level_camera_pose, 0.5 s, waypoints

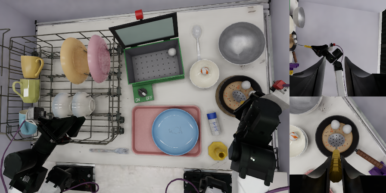R 212 669 27, 39 71 59, 80 6 -59, 16. L -318 537 -21, 60 -2 80, -12 -99 7, 33. Camera 876, -19 98 8, 98 19 0
R553667257539571559580506441016 L420634245560498580488401507033

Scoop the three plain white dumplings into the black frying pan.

R551660253542568561580505440000
